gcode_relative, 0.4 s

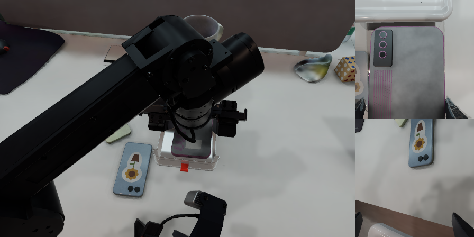R 171 -3 129, 54 61 -57, 6 -71 -70, 87. L 353 -40 201, 38 -2 -93, 2 -100 3, 70. Camera 74 -48 601, 58 8 -81, 14 -99 0

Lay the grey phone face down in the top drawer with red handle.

T1 G91 G1 X0.1 Y-0.4 Z-0.3 A0.1 B0.0 C0.0 S87.8
T2 G91 G1 X0.3 Y0.2 Z0.5 A0.2 B-0.2 C0.0 S50.3
